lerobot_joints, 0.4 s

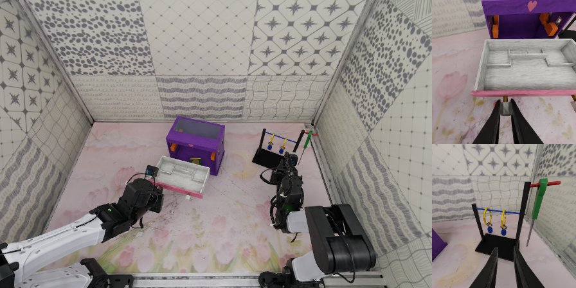R joints 5 85 16 62 17 1, 378 -324 158, 97 -22 -12, -22 -97 1, 25. L joints -40 65 31 -7 -20 -13, 281 144 133, 76 -21 -62, -28 -96 -2, 17. Camera -117 -56 884, 63 -1 -78, -1 -100 1
{"right_j1.pos": 5.2, "right_j2.pos": 85.2, "right_j3.pos": 16.5, "right_j4.pos": 62.3, "right_j5.pos": 17.3, "right_j6.pos": 1.3, "right_grip.pos": 26, "left_j1.pos": -40.1, "left_j2.pos": 64.7, "left_j3.pos": 31.0, "left_j4.pos": -6.6, "left_j5.pos": -20.0, "left_j6.pos": -13.1, "left_grip.pos": 18}

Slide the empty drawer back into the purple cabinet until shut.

{"right_j1.pos": 5.2, "right_j2.pos": 85.2, "right_j3.pos": 16.5, "right_j4.pos": 62.3, "right_j5.pos": 17.3, "right_j6.pos": 1.3, "right_grip.pos": 27, "left_j1.pos": -40.2, "left_j2.pos": 63.2, "left_j3.pos": 31.7, "left_j4.pos": -4.9, "left_j5.pos": -20.0, "left_j6.pos": -13.0, "left_grip.pos": 0}
